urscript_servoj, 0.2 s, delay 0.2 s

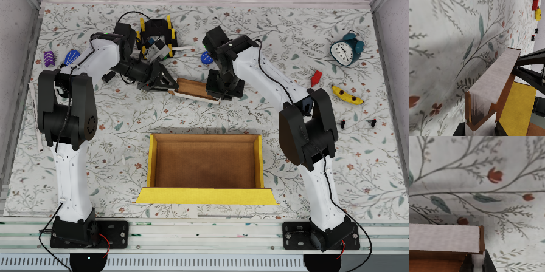R joints 31 136 115 -65 -7 41, 396 -41 26, 1 12 -99, -17 -98 -12, 8. L joints -8 138 103 -57 56 5, 421 100 43, -13 -82 -55, -15 -54 83, 21. Camera -6 11 867, 31 -1 -95, 1 -100 1
servoj([0.5451, 2.3711, 2.0028, -1.1376, -0.1160, 0.7207]) # right
rq_move(232) # right
servoj([-0.1478, 2.4138, 1.8057, -1.0011, 0.9852, 0.0842]) # left
rq_move(196) # left

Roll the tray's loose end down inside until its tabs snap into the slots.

servoj([0.5323, 2.3719, 1.9884, -1.2331, -0.0646, 0.7398]) # right
rq_move(252) # right
servoj([-0.1446, 2.4147, 1.8134, -1.0084, 0.9869, 0.0832]) # left
rq_move(216) # left
